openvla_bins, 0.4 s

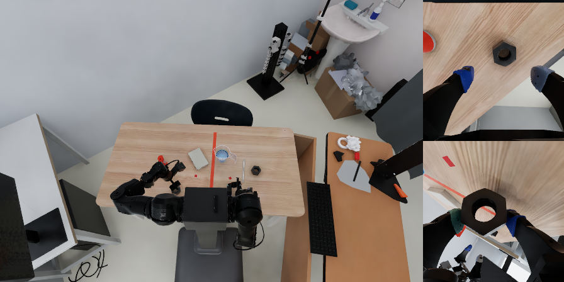R 104 282 1263, -54 -2 84, 1 100 2, 51. L -212 219 1215, 15 45 88, 61 66 -44, 76. Camera 1292, -2 -47 -88

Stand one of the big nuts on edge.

128 132 133 126 129 129 28 128 128 128 128 128 128 206
